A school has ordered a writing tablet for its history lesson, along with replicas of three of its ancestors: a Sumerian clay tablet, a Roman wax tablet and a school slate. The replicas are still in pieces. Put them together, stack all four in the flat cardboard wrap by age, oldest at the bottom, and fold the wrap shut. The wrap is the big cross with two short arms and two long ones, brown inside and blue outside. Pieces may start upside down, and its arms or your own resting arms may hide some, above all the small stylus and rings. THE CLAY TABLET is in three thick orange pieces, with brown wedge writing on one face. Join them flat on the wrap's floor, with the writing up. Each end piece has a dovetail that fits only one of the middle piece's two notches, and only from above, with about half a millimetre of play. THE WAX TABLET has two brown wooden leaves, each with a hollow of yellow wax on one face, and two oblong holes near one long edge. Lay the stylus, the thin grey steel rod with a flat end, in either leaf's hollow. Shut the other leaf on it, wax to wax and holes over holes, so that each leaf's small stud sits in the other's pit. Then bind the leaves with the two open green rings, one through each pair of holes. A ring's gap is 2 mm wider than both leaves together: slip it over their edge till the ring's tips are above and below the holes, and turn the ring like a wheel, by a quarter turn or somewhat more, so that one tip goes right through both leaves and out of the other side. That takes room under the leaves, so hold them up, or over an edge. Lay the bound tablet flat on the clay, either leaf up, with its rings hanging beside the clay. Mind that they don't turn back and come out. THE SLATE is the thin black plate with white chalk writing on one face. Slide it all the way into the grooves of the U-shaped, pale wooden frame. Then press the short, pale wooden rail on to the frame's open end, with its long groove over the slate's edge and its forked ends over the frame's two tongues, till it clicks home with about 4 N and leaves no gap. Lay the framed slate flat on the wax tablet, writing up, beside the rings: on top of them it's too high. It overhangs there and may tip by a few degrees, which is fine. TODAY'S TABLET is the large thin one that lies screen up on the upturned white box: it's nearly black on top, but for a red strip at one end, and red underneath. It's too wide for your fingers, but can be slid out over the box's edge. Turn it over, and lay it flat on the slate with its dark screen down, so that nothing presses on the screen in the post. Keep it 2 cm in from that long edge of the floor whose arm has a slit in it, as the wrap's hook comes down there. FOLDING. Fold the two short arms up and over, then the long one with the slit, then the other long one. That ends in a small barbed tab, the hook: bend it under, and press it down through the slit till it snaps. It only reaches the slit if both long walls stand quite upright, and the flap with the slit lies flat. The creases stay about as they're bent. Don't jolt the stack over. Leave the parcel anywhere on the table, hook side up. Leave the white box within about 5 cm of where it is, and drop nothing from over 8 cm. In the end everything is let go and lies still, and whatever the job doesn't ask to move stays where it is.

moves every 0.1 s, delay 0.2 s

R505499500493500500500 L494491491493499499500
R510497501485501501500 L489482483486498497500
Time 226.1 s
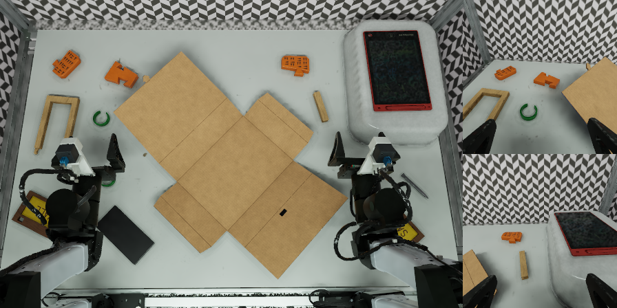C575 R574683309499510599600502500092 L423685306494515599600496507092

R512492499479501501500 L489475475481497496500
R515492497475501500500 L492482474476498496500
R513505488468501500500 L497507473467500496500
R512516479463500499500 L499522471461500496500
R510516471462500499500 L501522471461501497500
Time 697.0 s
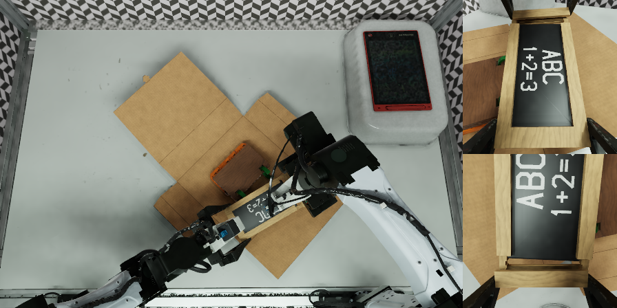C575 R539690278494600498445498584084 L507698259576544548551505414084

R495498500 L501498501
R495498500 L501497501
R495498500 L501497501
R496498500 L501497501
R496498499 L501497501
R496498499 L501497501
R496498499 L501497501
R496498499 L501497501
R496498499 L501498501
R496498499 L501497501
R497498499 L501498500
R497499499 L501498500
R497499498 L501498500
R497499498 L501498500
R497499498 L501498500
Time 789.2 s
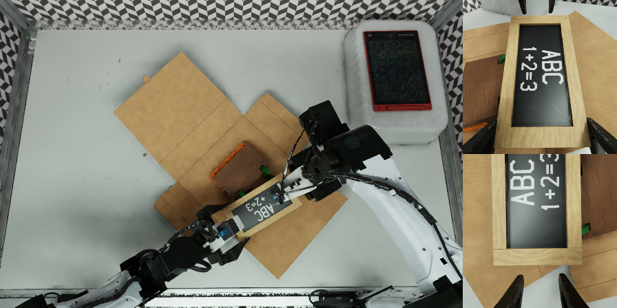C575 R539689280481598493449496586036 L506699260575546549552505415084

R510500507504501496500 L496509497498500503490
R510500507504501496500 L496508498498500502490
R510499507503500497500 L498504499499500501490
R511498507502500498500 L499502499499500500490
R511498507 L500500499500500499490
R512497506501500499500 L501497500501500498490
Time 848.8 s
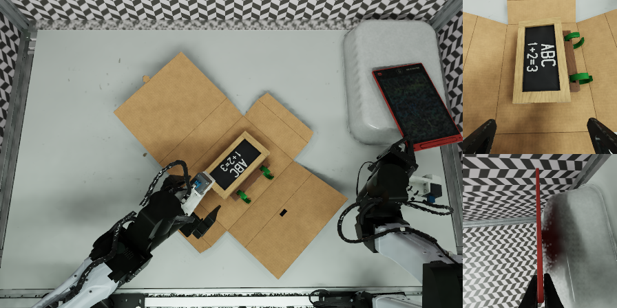C575 R604685308559518578489598486005 L487694275551568553572500431091

R500502499
R499502499
R499502499
R500502499
R500502499
R500502499
R499502499
R500502499
R500502499
R500502499
R499502499
R500502499
R499502499
R500502499
R499494499 L488496510499495501500
R500486499 L477492519498491502500
R500481499 L472488523497488502500
R496469499499499498496 L471484522497488502500
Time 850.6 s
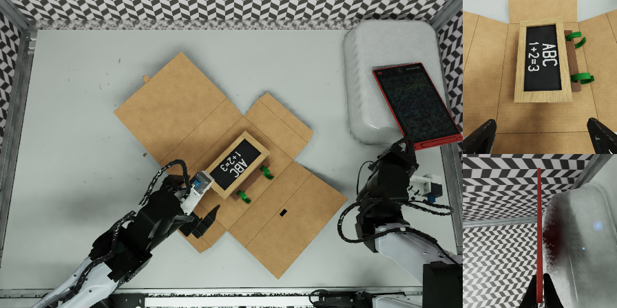C575 R604685307559519578489598485005 L484694277548569554575500434091

R492460498500498496496 L470485519497489502500
R489454496499497494496 L465486518496488503500
R491468497499498496496 L476490510496492502500
R486475493496497492496 L475489508496491502500
R482480487494496488496 L470487508496490502500
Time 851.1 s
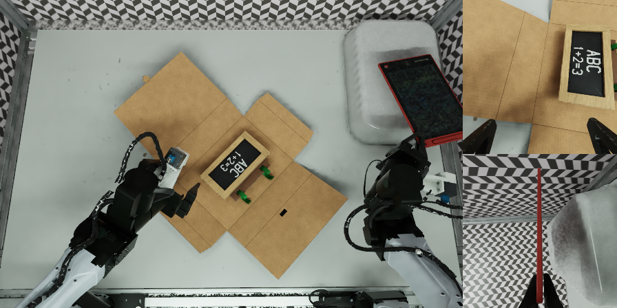C575 R602670306558515580493599487005 L471689287537571560585500448091

R480478484494495486496 L465485511496488502500
R481475481496495484496 L461482511496487502500
R483482480494496482496 L460483507495487502500
R484489481493496482496 L462485504495487502500
R485491482492497482496 L461484501494487502500
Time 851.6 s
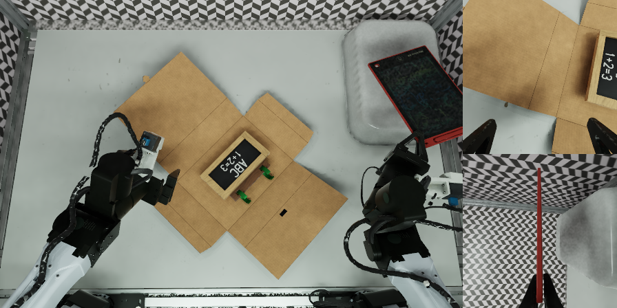C575 R594661301552510585510598483005 L458684292526575561592500461091

R485490482493497481496 L460484499494487502500
R486491484493497483496 L461485498494487501500
R487493485493497482496 L460484494494486501500
R488494486493497482496 L459484491494486501500
R488497487493497482496 L461484491494487501500
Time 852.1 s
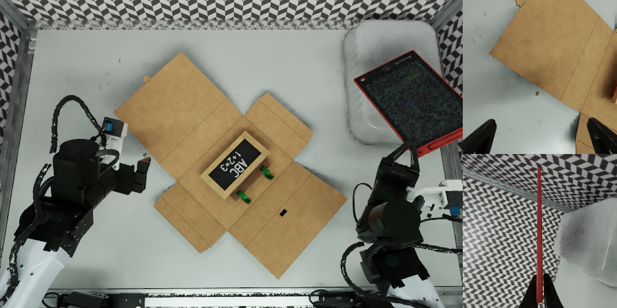C575 R588656296547505588532592478005 L443679294514578561598500478091

R486496487492497480496 L475489492495491501500
R484496486492496478496 L489494492496496500500
R481496487491496476496 L497499493497498500500
R482498488491496475496 L498498495
R482499490490496474496 L499497497
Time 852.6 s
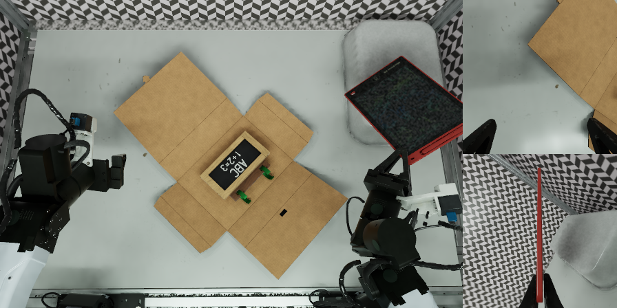C575 R581653291541501591556579475005 L434676292507581558599500489091

R483499491491496474496 L499496497
R482498492492496474496 L499496497
R481499494492496474496 L499496497
R481500495492496475496 L499496498
R480500496492497475496 L499496498
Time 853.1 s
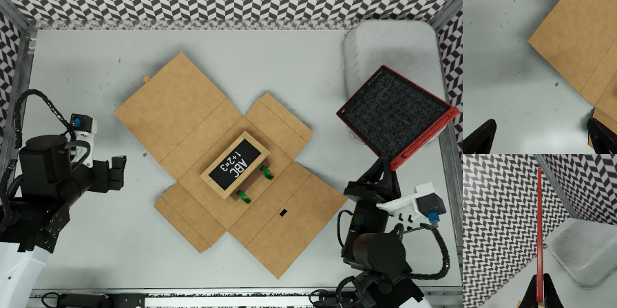C575 R574653288534500594578556472005 L434676292507581558599499489091

R479501497493496475496 L499496498
R479501497493496475496 L499496498
R478501497494496476496 L499496498
R478501497494496476496 L499495498
R476502498494496476496 L499495499
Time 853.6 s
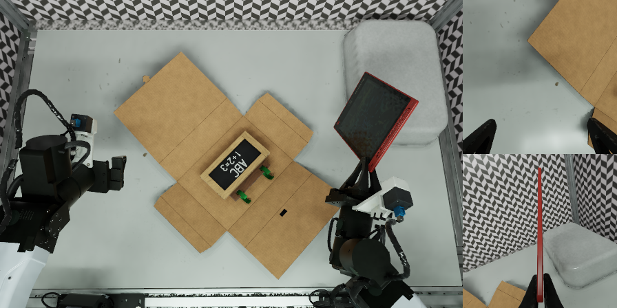C575 R564655287525500597595520475005 L434676291507582557599499489091

R476501499494496476496 L499496500
R475500499495496477496
R475498499496495478496
R473496499497495479496
R472494499498495479496
